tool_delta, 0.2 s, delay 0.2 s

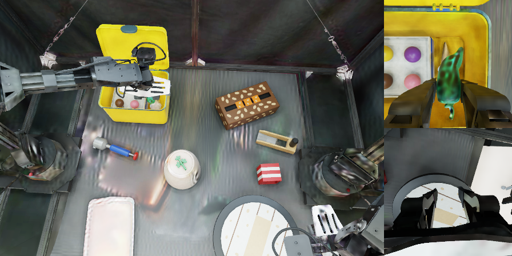R 289 680 -31, -8 99 -12, 10 -11 -99, 33. L -136 755 418, 5 95 30, 100 -3 -7, 31. Camera 871, 0 93 37, 100 0 0

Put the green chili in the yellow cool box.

R501501526509503514501 L491498537503500501486
